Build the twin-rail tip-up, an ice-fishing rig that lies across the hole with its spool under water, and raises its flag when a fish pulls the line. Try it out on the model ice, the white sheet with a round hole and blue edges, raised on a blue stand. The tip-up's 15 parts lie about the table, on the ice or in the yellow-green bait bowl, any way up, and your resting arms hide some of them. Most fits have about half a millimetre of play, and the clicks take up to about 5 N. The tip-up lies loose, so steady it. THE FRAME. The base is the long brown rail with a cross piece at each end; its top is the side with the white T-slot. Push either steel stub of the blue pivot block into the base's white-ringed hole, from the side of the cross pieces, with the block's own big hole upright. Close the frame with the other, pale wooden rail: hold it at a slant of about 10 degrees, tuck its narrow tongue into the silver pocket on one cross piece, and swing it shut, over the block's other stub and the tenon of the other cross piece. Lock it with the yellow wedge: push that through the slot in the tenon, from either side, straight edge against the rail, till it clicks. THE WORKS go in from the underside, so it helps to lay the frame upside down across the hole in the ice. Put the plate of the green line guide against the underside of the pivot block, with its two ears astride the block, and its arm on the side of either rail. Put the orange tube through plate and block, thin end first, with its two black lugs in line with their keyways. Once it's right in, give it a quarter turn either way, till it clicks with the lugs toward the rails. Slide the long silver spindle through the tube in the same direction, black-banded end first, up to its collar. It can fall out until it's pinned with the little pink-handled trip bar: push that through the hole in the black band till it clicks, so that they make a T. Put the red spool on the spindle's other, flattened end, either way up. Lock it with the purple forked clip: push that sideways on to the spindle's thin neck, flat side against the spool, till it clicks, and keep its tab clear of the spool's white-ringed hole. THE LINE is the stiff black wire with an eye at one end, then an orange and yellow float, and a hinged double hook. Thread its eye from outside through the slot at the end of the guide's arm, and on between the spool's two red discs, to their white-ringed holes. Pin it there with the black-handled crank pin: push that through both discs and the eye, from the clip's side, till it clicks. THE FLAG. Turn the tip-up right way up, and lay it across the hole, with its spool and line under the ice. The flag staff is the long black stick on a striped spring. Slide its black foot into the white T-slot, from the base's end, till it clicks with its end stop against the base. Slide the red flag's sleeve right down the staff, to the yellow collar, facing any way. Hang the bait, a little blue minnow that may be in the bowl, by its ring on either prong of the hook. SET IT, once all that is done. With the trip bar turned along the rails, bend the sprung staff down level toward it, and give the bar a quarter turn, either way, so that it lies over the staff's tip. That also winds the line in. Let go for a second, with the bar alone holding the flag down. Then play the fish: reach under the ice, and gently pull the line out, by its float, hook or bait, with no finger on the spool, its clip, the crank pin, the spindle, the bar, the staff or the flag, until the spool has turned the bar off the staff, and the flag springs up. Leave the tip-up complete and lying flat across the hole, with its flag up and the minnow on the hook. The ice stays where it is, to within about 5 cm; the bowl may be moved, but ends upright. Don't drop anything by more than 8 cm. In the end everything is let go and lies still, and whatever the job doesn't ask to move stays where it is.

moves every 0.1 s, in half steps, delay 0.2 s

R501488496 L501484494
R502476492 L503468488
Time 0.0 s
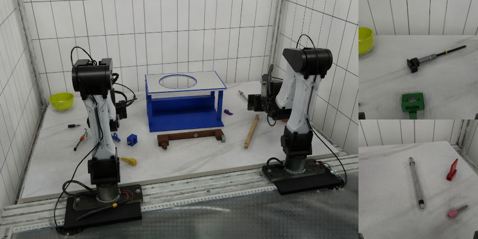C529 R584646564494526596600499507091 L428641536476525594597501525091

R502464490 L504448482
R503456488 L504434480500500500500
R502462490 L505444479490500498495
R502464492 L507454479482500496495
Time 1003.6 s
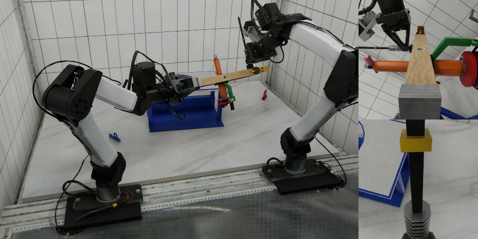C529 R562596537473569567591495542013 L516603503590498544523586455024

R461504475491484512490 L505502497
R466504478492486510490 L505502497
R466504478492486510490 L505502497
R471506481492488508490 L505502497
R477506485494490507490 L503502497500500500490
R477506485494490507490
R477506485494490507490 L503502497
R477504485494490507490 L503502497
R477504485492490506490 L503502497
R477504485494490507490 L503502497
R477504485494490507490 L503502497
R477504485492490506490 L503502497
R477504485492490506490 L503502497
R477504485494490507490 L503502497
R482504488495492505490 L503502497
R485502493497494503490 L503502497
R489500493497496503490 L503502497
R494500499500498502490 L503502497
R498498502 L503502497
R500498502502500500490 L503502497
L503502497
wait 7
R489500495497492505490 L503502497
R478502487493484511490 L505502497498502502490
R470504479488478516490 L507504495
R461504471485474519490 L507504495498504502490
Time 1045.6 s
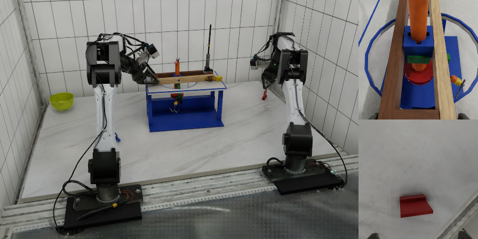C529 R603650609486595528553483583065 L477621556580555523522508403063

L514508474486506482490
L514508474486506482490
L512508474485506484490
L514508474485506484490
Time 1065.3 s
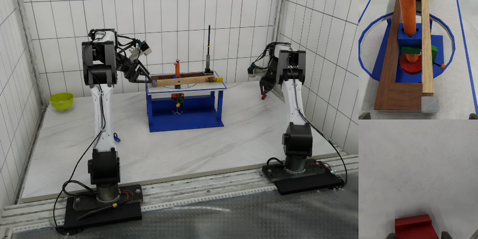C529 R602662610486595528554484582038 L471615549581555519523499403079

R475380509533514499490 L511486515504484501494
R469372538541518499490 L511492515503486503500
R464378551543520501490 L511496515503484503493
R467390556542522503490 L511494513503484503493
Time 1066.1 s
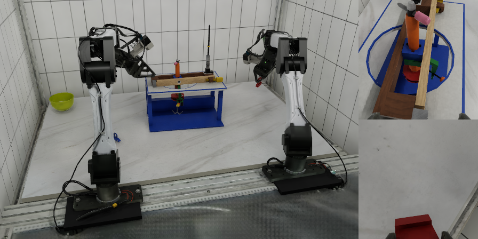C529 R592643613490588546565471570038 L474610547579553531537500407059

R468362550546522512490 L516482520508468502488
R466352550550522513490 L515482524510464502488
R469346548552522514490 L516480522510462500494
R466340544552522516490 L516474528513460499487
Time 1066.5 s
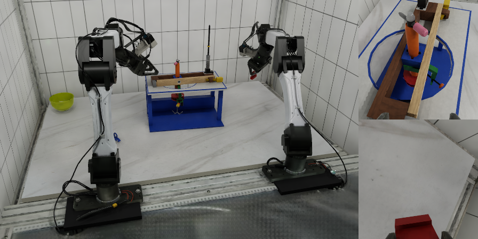C529 R586635618491582557572466560038 L477608545574554540548500412043

R464336541553520520490 L516472530515458499487
R478360532544516516490 L507478532513466499494
R482364527542516515490 L505478534513466499500
R478356524543516518490 L505476532513464497488
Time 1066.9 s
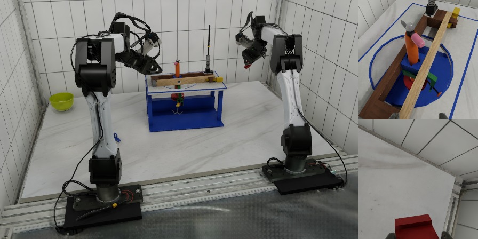C529 R580624622491574567578463550038 L481606543569552550559501419031

R470344522549516521490 L511478525513458497488
R476358517543512518490 L511476525513468497493
R477354513543512518490 L506470528515466497500
R477348511545514520490 L506470530515462497489
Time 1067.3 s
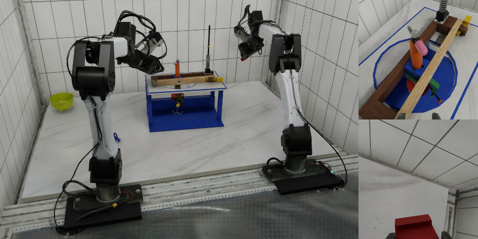C529 R575615625491565576584465541038 L484605543561551560570501428019

R473336510548514525490 L506476526513456497489
R478350507545512520490 L507476524513466497500
R481346504545510520490 L500472527515466495500
R482338500546512525490 L498474526515460495493
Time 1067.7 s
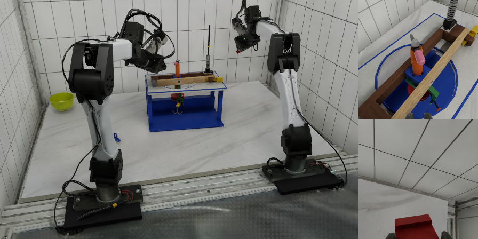C529 R571608627490558581588467535038 L487603543554550568577502437007

R488356499540510521490 L497478524513466495493
R481344494544510524490 L506472520515464495500
R481344492544510524490 L501470523516462493500
R488356491541508519490 L497474524515468495500
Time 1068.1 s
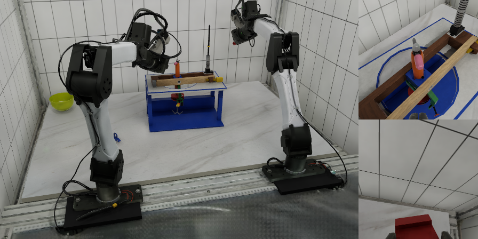C529 R567599628489550586592472528038 L488602542546548575584502446000

R485344486544508524490 L501474521516466493500
R484332482547510529490 L502474517516460493500
R489346483543508526490 L500474518516464493500
R488346481543508526490 L500472516516466493500
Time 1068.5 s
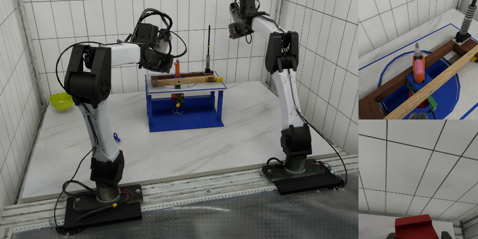C529 R562591628487541590595478523038 L490602542536546581591502458000

R487338475545508529490 L496474516518460492500
R495354476539508525490 L494476517516466493500
R490346471541506528490 L501480513516466493500
R492342470543506528490 L497478514516464491500
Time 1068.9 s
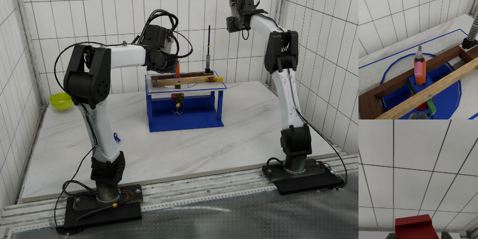C529 R558582627486532594597485519038 L493602541527544586595502469000

R498356473538506523490 L495480515516468493500
R504370474535506518490 L495482515514476493500
R505370470534506520490 L494488519513476495500
R503378470532506520490 L498492518512478494500
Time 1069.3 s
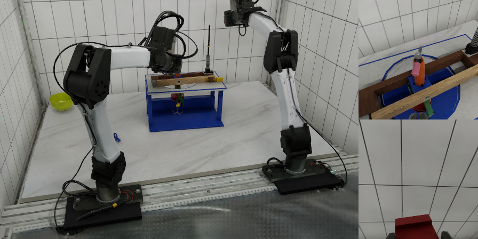C529 R555575626485525596598491518038 L494600540520541589597502477000

R499376467534504522490 L500494518512478494500
R502374466534504520490 L502498519511480496500
R505374466534504520490 L501502521509480496500
R509380467531504517490 L501506521509482498500
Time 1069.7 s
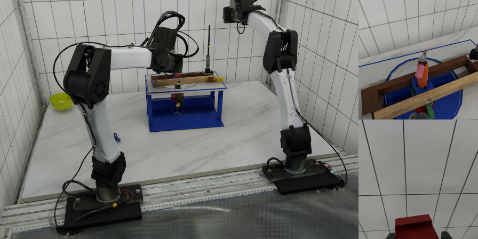C529 R553571626484520597599497516037 L493599540515539591599501484000

R507388469529504517490 L504508519507484497500
R507392469529504517490 L504506519509484498500
R505394468529504517490 L504506519509484498500
R509396469528504514490 L504506519509486498500
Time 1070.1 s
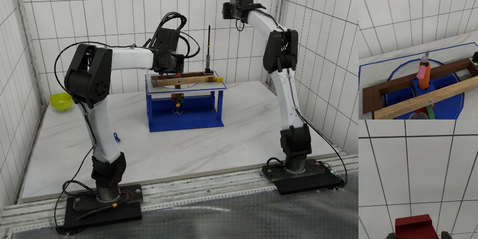C529 R553566625484515598599500516037 L493600541511538592599500487000

R511400470526504512490 L502506519507488497500
R515402471526504510490 L500502516507488497500
R514404472526504510490 L502502517507490497500
R512406472525504508490 L502502517506490499500
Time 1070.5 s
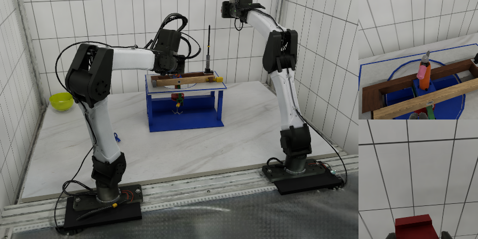C529 R552565624484514598599502516037 L494600541510537592599500489000

R514406472525504508490 L502502517506490499500
R512408472525504508490 L502502517506490499500
R512410472525504508490 L504502517506490499500
R512412472523504507490 L505502515506492499500
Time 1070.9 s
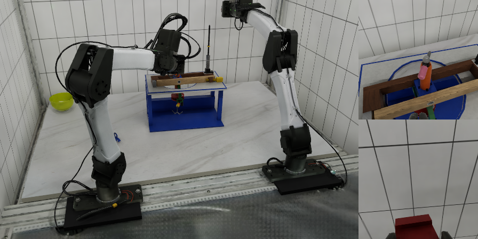C529 R552564624485513598599503515037 L493600541509537592599500490000

R512412472523502507490 L505502515506492499500
R514412472523502507490 L504502517506492499500
R514412472523502507490 L504502517506492499500
R512412472523502507490 L504502517507492497500
R514412472523502507490 L504502517506492499500
R514412472523502507490 L504502517506492499500
R512412472523502507490 L505502515506492499500
R514412472523502507490 L504502517506492499500
R512412472523502507490 L504502517506492499500
R512412472523502507490 L504502517506492499500
R514412472523502507490 L505502515506492499500
R514414472523502507490 L505502515506492499500
R514412472523502507490 L503502513504492499500
R514412472523502507490 L501498513505492497500
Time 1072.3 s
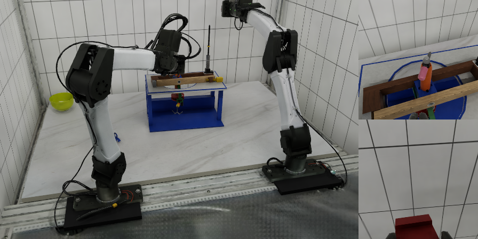C529 R552564624485513598599503515037 L494601541508537593600501491000

R514412472523502507490 L501498513505494497500
R512412472523502507490 L502498511505494497500
R514412472523502507490 L502498511506494499500
R504390462529502519490 L503504525506494499500
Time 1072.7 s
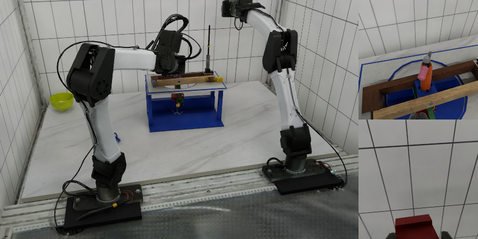C529 R552564624485513598599503515037 L494601542508537593600500491000

R494372456535502528490 L505510540506492499500
R490370453534502532490 L504514544504492499500
R488360446537500537490 L505504534506492499500
R493356441538500541490 L499484524509494496500
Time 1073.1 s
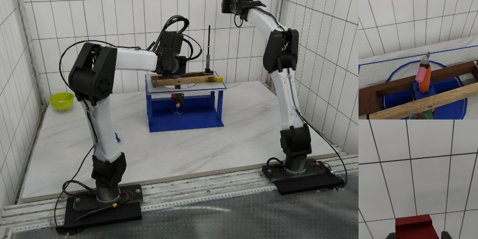C529 R550556621484505599598509516037 L495605544507538592600501491000

R500370445534500538490 L500468520512494494500
R498370438534500542490 L498470518512494494500
R495372431532498548490 L498472518511494496500
R499390440528498541490 L498474518511494496500
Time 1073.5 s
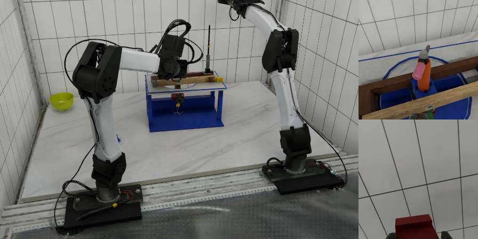C529 R546544616483492598596522518037 L495606545507539592600501492000

R498406438519498545490 L498474518509494496500
R496422438511498550490 L498476516509494496500
R489448438500498553490 L498476516509494496500
R483466437492496556490 L496476516509494496500
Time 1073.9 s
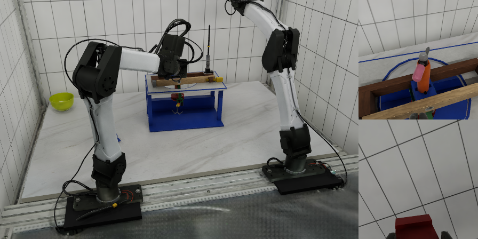C529 R542535610483484597589539522037 L495606545507538592600501492000

R487490440484498554490 L496476516509494496500
R488514446476500552490 L498476516509494496500
R489532450472502551490 L498476516509494496500
R486538452470502551490 L496476516509494496500
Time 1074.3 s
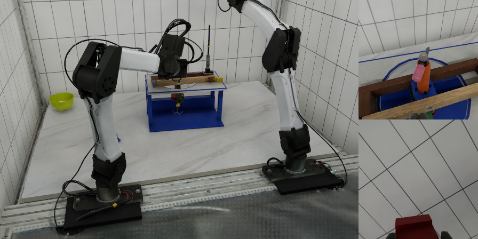C529 R537532601484485598576562522037 L495606545507538592600501492000

R489542448470504551490 L496476516509494496500
R492538443472506551490 L496476516509494496500
R498536438472510551490 L498476516509494496500
R500534434474512552490 L498476516509494496500
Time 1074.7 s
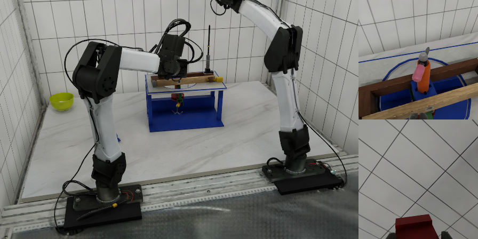C529 R532539595485496599561578512037 L495606545507538592600501492000

R505536431474516552490 L496478516509494498500
R508540428473516549490 L497484514507494497500
R514540429475518548490 L497486514507494497500
R517538434478520544490 L497486514506494499500
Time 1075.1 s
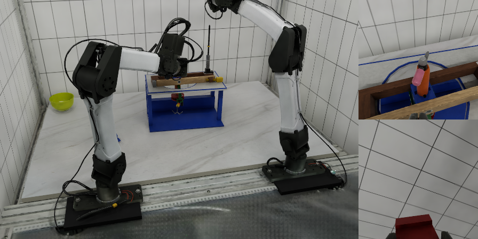C529 R528545584487507599541591499037 L495604545507537593600500492000

R522530448484520535490 L497486514506494499500
R522524458487518530490 L497488512504494499500
R522522464490516524490 L497488512504496499500
R522518468492516519490 L497488512504496499500
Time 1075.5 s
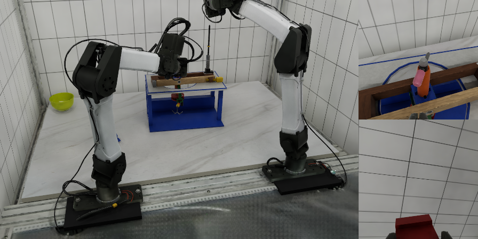C529 R527550574491516598519597486037 L495604545507536593600500492000

R519514469493514515490 L497490512504496499500
R520508474495512513490 L497490512504496499500
R520508476495510511490 L499490512504496499500
R522506476498510510490 L499490512504496499500
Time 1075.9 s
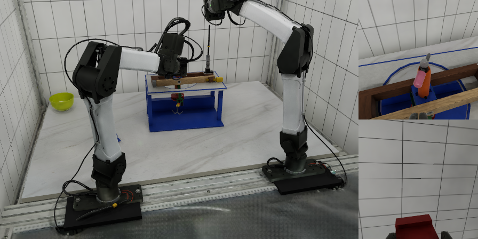C529 R528553570494520598510598481037 L495604546507536593600500493000

R520506476498510510490 L499490512504496499500
R517506479498510508490 L499490512504496499500
R516504485499508504490 L499490512504496499500
R516502491500508500490 L498490510504496499500
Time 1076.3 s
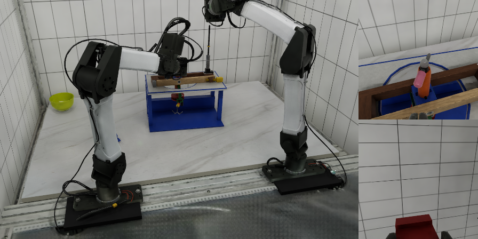C529 R528554567495521598503598479037 L495604546507536593600500493000

R516502493498506498490 L497492505
R516500493 L497494503
R516498493 L498496502
R513496495 L498496502
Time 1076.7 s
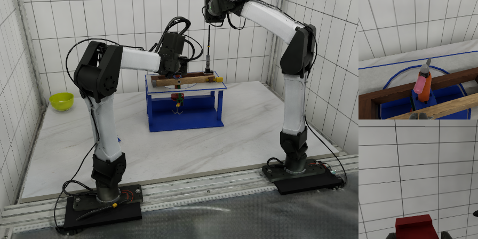C529 R529555566496522597502597478037 L495603547506535594600500494000

R513494495
R513492495
R513492495
R513492495
R513492495
R513492495
R513492495
R513492495
R513492495
R512492494
R511494496
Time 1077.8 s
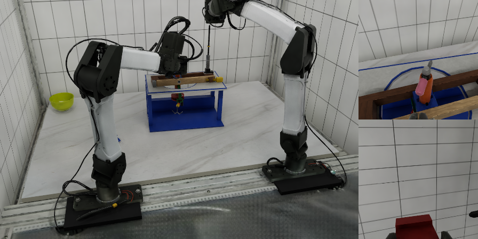C529 R529555566496523597503597477037 L495603547505534594600500494000

R507496497
hold
hold
hold
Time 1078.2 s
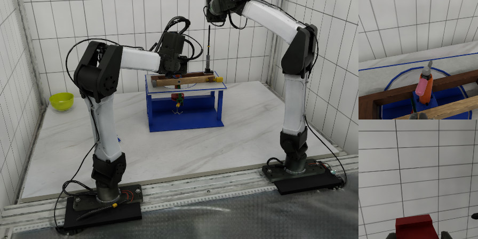C529 R530554566497522598502598478037 L495603547505534594600500494000

R500510498502502498490 L498502510
R500518498 L495502521
R498524498506504501490 L494502527
R496520499509504504490 L498504528
R494516501511504505490 L505504524
R494510501511504507490 L508504520
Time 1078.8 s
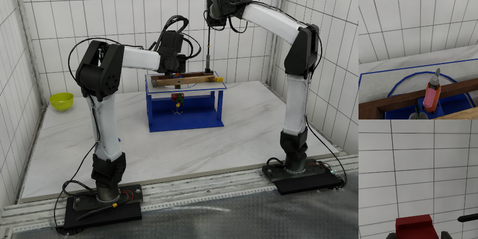C529 R531559565499522597504597478037 L493602551503534594600499497000

R496500501511504507490 L509504516500506502500
R498500502511504507490 L507506514500506502500
R498502500509504504490 L509504514500506502500
R498502500507502504490 L508504512498506502500
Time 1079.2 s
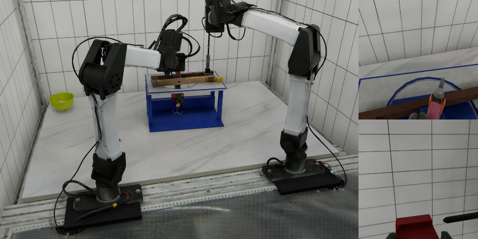C529 R530562565501519598502598481037 L492602554503534594600499497000

R496502501507502504490 L508504512498506502500
R498502502507502504490 L508504510
R498500500506502501490 L506508508498506502500
R498496500 L507512504497506503500
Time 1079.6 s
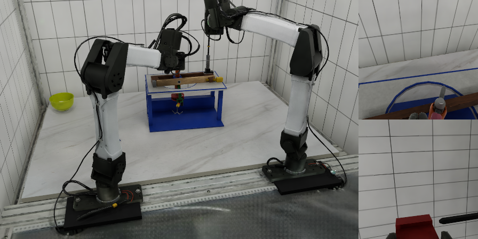C529 R530564564502517598501598483037 L492602556503533594600498497000

R496494499 L508512502497506503500
R498496500 L508510500497504503500
R498496502 L508512500497504503500
L508510500
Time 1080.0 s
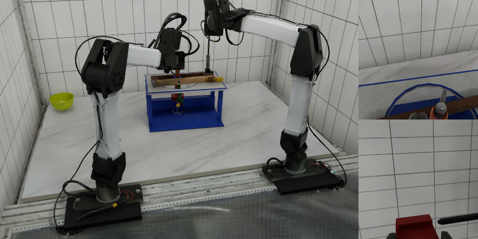C529 R530564564503516599500599484037 L492602557504533594600498497000

L508508500
L508508500
L508508500
L506508499
L506508499
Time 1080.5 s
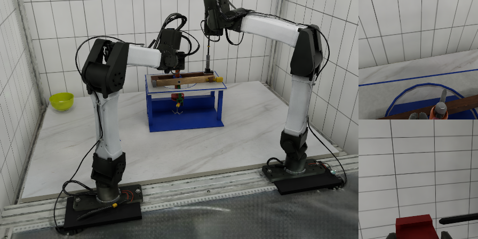C529 R530563564503516599500599484037 L492602557504533594600499497000

L506508499
L506506499
L506506499
L506506499
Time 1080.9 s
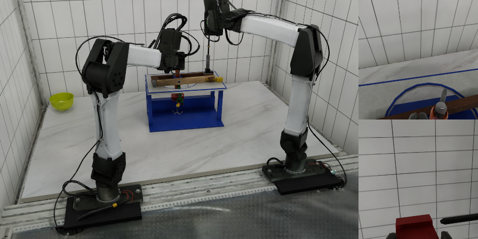C529 R530563565503515599500599485037 L492602557504533594600499497000

L506506499
L506506499
L506506499
L504504499
L504502499
L505502497
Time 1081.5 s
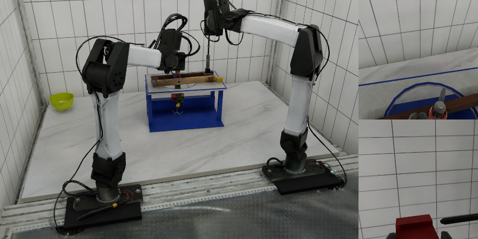C529 R530563565503515599500599485037 L493603557504534594600500496000

L502502498
L502502498
L502502498
L502502498
L502502498
hold
R498502500 L501500486
R498504500 L499500475
R498506500 L499500459
R498506500502500500490 L496502444
L506496444
L512492454
R500492498 L520498476
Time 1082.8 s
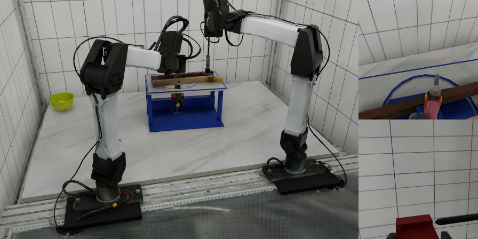C529 R530565565503516599501599484037 L495603552506534594600501493000

R500492498 L522508493498494498500
R500496498 L514508511498492498500
L510508527498492498500
L500506529498494498500
